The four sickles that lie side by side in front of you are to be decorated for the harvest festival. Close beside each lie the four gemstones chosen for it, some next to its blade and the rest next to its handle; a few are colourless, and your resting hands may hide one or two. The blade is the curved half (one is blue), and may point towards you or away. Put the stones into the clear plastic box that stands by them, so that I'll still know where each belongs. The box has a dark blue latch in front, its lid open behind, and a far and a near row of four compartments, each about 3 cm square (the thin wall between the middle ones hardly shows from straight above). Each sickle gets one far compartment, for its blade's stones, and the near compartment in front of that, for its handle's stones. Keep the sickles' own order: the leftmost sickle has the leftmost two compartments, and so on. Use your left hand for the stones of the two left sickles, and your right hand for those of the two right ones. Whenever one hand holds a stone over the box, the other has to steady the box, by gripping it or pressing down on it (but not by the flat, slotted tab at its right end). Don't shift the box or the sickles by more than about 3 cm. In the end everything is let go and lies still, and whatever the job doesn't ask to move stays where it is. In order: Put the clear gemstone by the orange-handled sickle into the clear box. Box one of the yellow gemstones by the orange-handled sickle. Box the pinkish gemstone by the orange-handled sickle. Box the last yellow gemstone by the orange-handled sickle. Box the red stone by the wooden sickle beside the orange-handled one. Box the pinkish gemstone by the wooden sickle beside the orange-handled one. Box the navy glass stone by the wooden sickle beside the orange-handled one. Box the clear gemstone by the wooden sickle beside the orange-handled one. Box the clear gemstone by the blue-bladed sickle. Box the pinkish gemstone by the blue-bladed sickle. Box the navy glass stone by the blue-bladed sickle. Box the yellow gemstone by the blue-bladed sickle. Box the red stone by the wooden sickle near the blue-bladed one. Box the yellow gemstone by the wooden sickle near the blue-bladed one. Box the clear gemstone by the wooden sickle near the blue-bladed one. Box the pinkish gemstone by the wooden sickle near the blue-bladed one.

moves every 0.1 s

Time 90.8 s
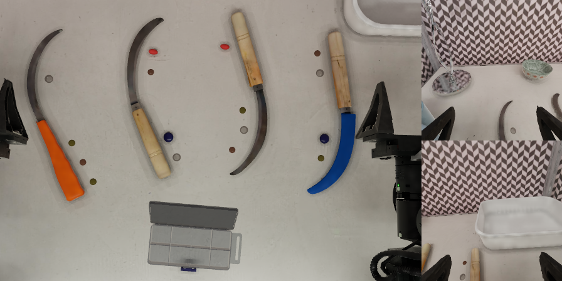C586 R577627279502506600600502498095 L429629280504509600600500496095

R492503491499495499460 L502503501497503503460
R484505481497491498460 L504506502494505505460
R476507472496483496460 L506510504490509510460
R471504470496478494468 L509509506489513513472
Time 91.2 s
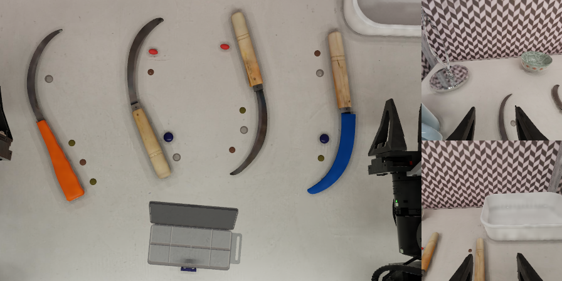C586 R575629274497509600600501503046 L429632280507515599600503493046

R467506470494473493478 L512513507487516515482
R466511469492472492494 L515520506485517515495
R466515468491471492500 L516525504483518516500
R464521466489470492500 L516526504483518516500
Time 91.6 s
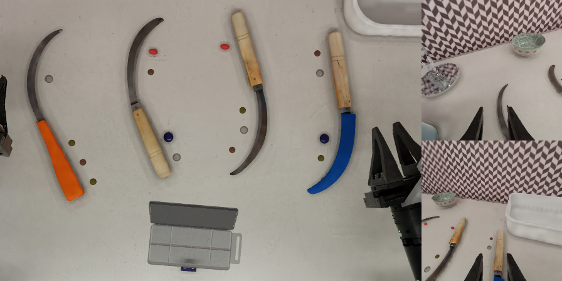C586 R565627264470512595595494531025 L433637283519531593596516475028

R464525465487470491500 L514525503482518516500
R464525463487470491500 L513525502482517516500
R465525462487470492500 L511527500481517516500
R466525462487470492500 L511527498480518516500
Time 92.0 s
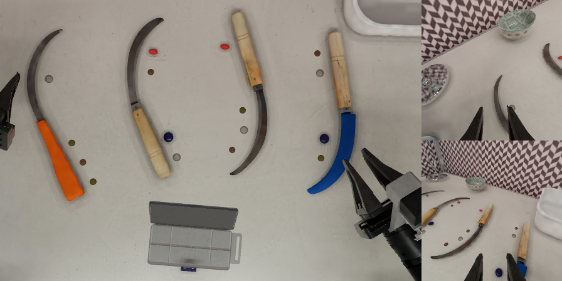C586 R556631256450522584584490553025 L435640285525545585589524461028

R466523463487470492500 L510526496480518516500
R466517464489470492500 L510523495480518516500
R466512465491470493500 L509522494480518515500
R465510464491470493500 L510521492479519515500
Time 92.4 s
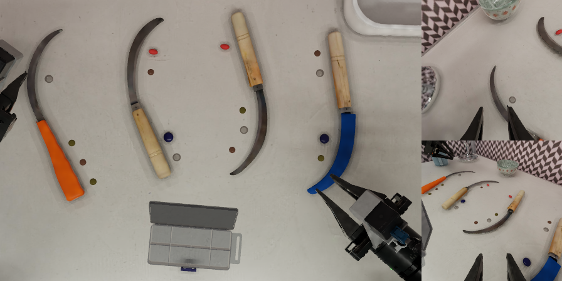C586 R546638245431537562564492576025 L436645287528565571576530442028

R465511463491470494500 L511520491479519515500
R466510463492470494500 L510519490479519515500
R467509463492470494500 L508518489479518516500
R467510463492470494500 L506517488479517516500
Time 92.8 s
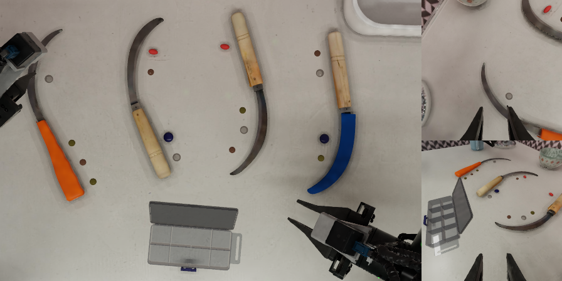C586 R536642235419546537539496592025 L438648288528579554560529426028

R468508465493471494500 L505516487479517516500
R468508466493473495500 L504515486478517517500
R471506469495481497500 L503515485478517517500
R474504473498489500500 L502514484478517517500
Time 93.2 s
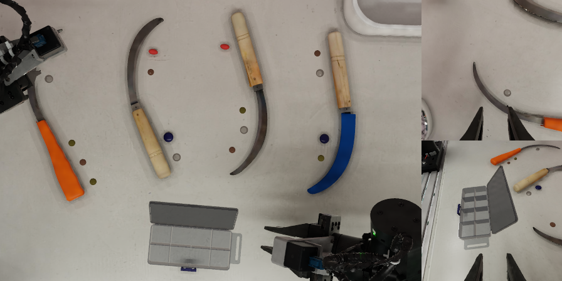C586 R527646225417554513516502599025 L440650289523589539546525415028

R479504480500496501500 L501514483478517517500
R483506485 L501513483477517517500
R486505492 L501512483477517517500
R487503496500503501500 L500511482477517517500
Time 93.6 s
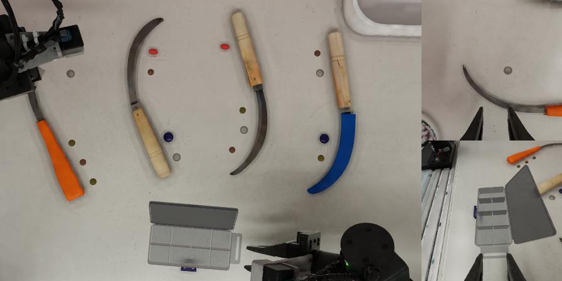C586 R520649217416554507509502600025 L441652291512597519526516405028

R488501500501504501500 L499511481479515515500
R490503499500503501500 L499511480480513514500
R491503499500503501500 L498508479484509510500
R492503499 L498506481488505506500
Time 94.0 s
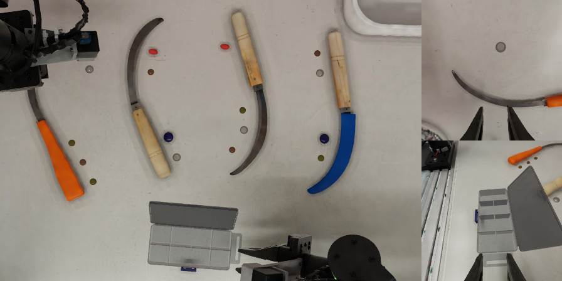C586 R518650216416554508510501599025 L441654290503600507515507401028

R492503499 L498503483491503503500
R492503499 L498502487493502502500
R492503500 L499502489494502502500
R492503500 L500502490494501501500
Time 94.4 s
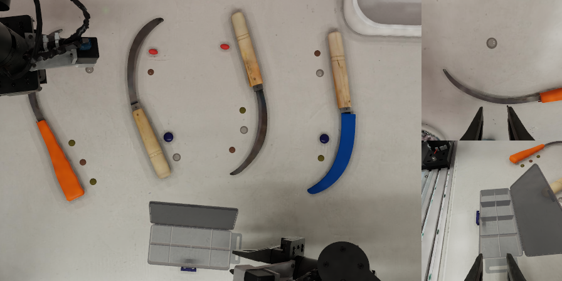C586 R516652215417555508511502599025 L440654288500600503513503401028

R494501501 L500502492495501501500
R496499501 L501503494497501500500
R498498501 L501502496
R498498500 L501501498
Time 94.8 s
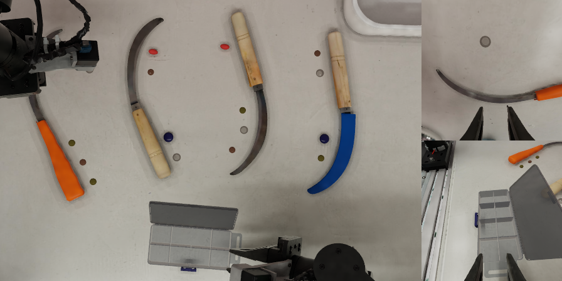C586 R515652216416554510512501599025 L440654286500600500512500401028

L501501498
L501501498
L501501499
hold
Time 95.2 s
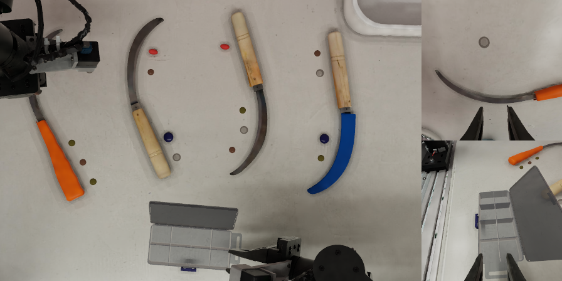C586 R514652216416554510512501599025 L440654286500600500512500401028

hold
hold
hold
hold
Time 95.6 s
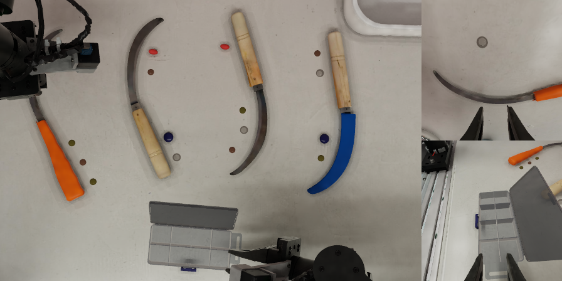C586 R514652216416554510512501599025 L440655286500600499512499401028

hold
L507499503500499500500
L514498505
L522499508500497500500
L526500510500495500500
L522502508500493500500
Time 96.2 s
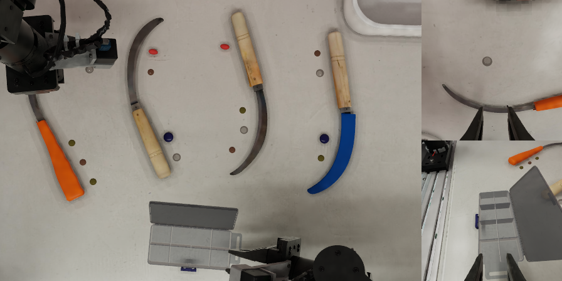C586 R514652216416554510512501599025 L446655288500600500511500401028

L518504507499492500500
L513504505499492500500
L511504506499492500500
L510504504499492500500
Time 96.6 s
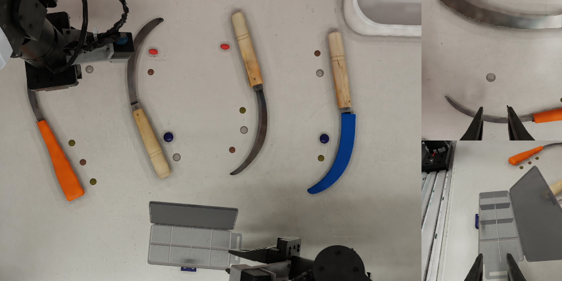C586 R514652216416554510512501599025 L452656289500600500515500401028

L509503504500493500500
L506502503500494500500
L505502504500494500500
L506503505500494500500
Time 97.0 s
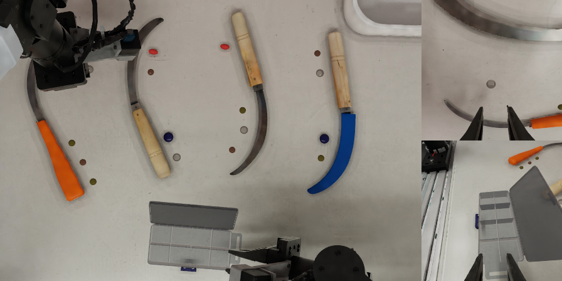C586 R514652216416554510512501599025 L454658290500600499520500402028

L507504506500494500500
L508504505500494500500
L506502504500495500500
L503501503500496500500
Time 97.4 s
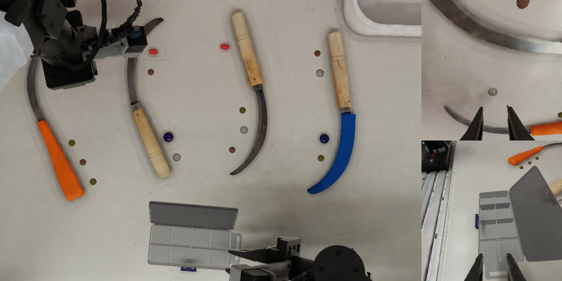C586 R514652216416554510512501599025 L456659291500600499522499403028

L501499503500497500500
L501499503
L501499503
L500500502
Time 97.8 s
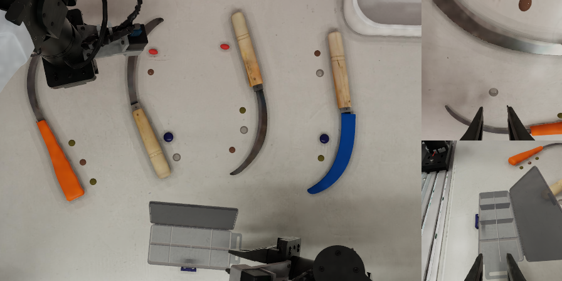C586 R514652216416553510512501599025 L456659291500600500523500403028

hold
hold
hold
hold
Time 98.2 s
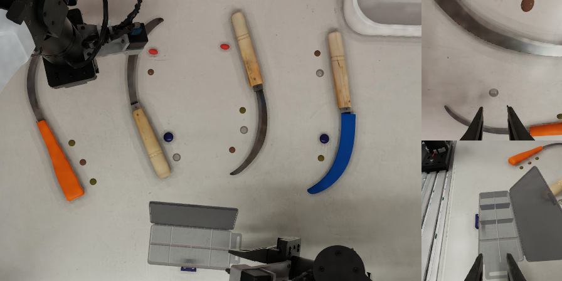C586 R514652216416553510512501599025 L456659291500600499525499403028

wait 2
R499502502 L501502501
R499504503500498500500 L502505502
R498505503 L502505502
R497504504 L502507502
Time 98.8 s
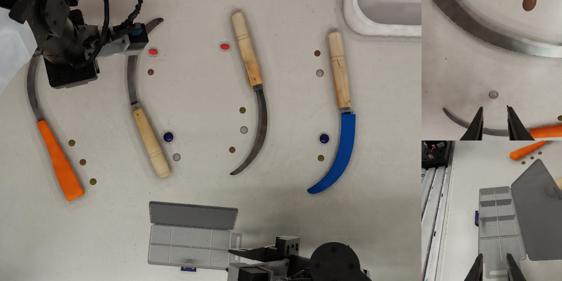C586 R514654215417555509512502599025 L456660291499600498525499403028

R495501505501498502500 L502508502
R496502505501498503500 L502508502
R496503504501499503500 L502509502
R497500504502499503500 L501509500
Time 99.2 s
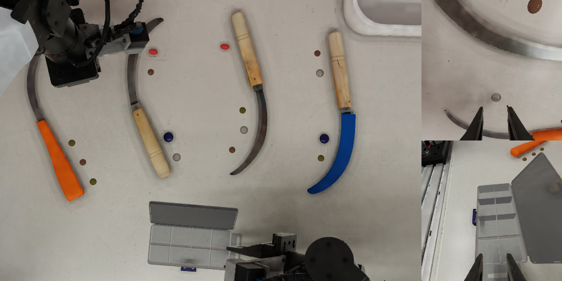C586 R514657216417556508511503599025 L457661292500600500525500403028

R498501503502499503500 L501508499
R498502502501499503500 L500507498
R499506502 L501506498
R499507501 L501506498
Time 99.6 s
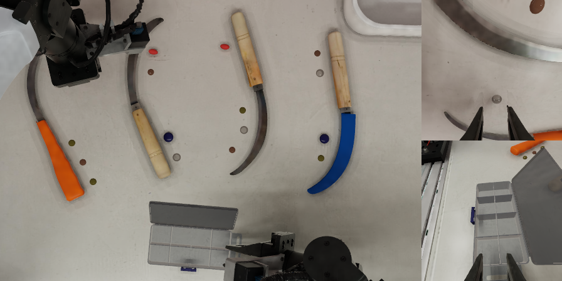C586 R514658216417555508511502599025 L457661292500600500525500403028

R499502502 L501506498
R499503502 L501505498
R501506501 L501503499
R501509501
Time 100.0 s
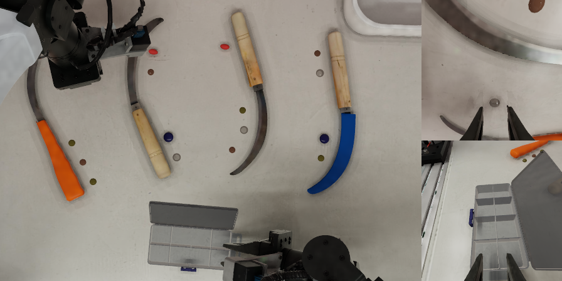C586 R513659217415552508510501599025 L457663291500600499525499403028

R502511500
R504512499
R505512499498501497500
R500500500500500500500
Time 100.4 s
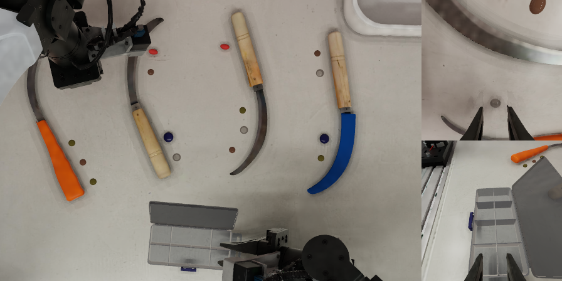C586 R512659217414550508509499600025 L457663292500600500525500403028

hold
hold
hold
R501501501
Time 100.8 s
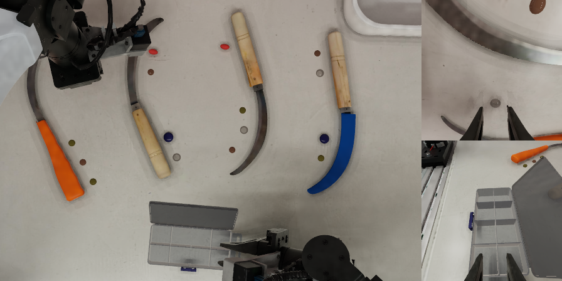C586 R512659217414550508509499600025 L457663292500600500525500403028

R501504501 L501502500
R500507502 L501505500
R500506502 L501505500
R501506501 L501507500
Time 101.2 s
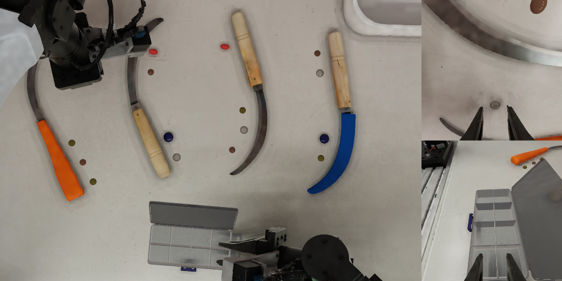C586 R511659217413549508509499600025 L457664291500600499525499403028

R502506500 L501507501
R502506499 L501508501
R503506499 L501509501
R503506500 L501509501
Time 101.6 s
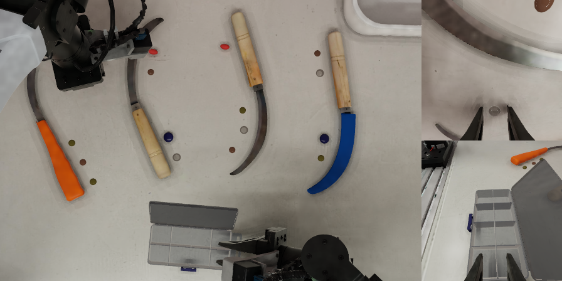C586 R511659217413549508509498600025 L457666291499600499525499403028

R503506500 L501509501
R503506499 L501507501
R500500500500500500500 L500500500
L500500500
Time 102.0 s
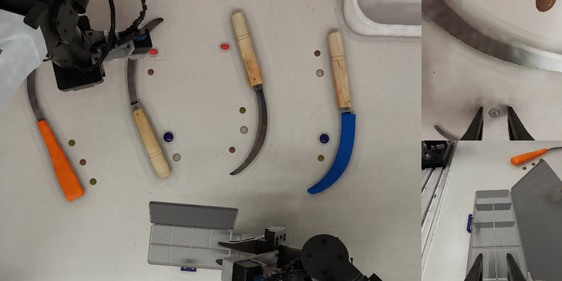C586 R511659217413548509509498600025 L457666291499600499525499403027

hold
hold
R500502500 L500500501501500500480
R500503500 L500500501501500500480
R500503500 L500495499500499500491
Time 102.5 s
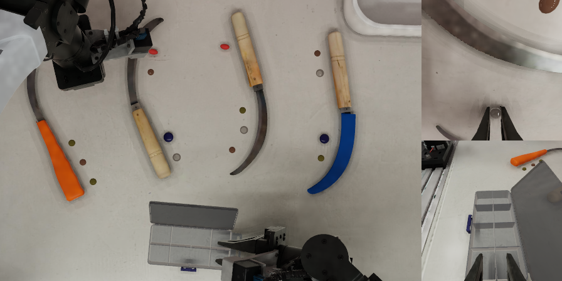C586 R511659218412548509509498600025 L457666292500600500525500403012

R501503500 L500489497500498499500
R501503499 L503478489501494498500
R502503499 L505467481502490497500
R501503499 L508461471503487496504
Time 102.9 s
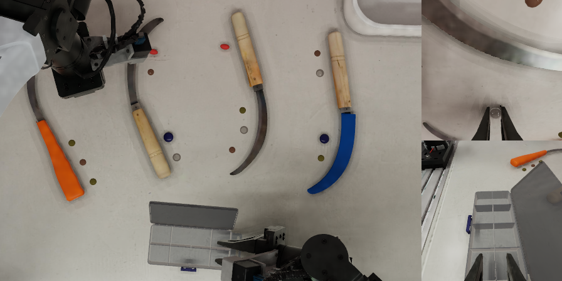C586 R510659218412547509508497600025 L457665287499600497530497405012

R501503499 L511456470506486495500
R501503499 L513459470509485495500
R502503499 L514465472509484495500
R502503499 L514472472509484494500
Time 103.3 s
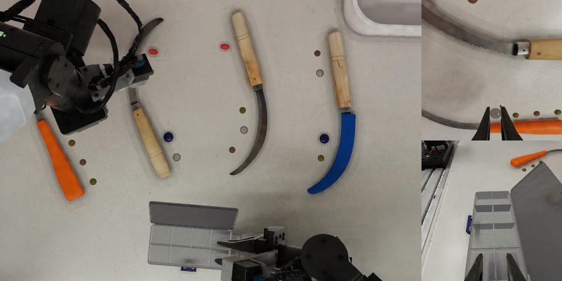C586 R510659218412547509508497600025 L460657273501600499542499409012

R502503498 L515476473509484494500
R502503498 L514478472510483494500
R501503499 L515477473510483494500
R502503499 L516477473510483493500
